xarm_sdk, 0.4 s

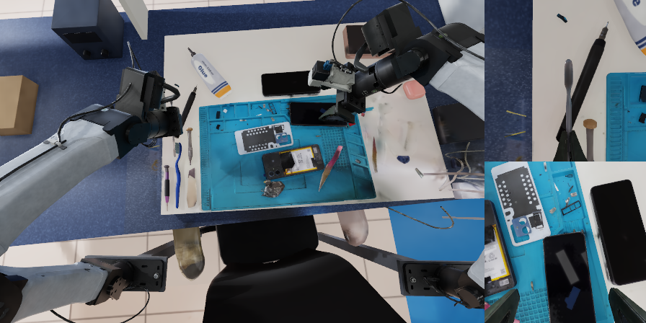R 432 -104 90, 4 49 -87, 99 -13 -3, 88. L 389 295 56, 42 -4 -90, 9 -99 9, 4. Camera 160 100 608, 22 1 -98, 1 -100 -1
right.set_servo_cartesian([432.3, -103.5, 89.7, -178.1, -29.7, 81.9])
right.set_gripper_position(812)
left.set_servo_cartesian([388.7, 295.5, 55.6, 174.6, -24.7, 7.5])
left.set_gripper_position(38)

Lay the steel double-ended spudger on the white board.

right.set_servo_cartesian([437.6, -107.0, 66.4, -182.5, -23.8, 87.8])
right.set_gripper_position(835)
left.set_servo_cartesian([400.1, 320.5, 44.2, 177.5, -25.2, 6.1])
left.set_gripper_position(0)
